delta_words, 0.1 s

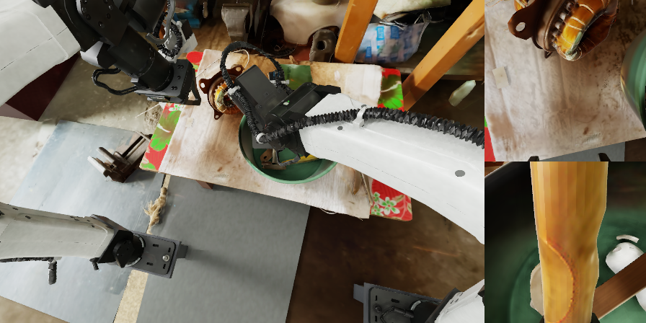R 29 475 261, 1 88 47, 100 -1 0, 21. L -150 376 293, 24 96 17, 93 -18 -31, 37. Camera 877, -10 92 37, 99 10 0

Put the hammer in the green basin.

R up 1 open 15 L open 1
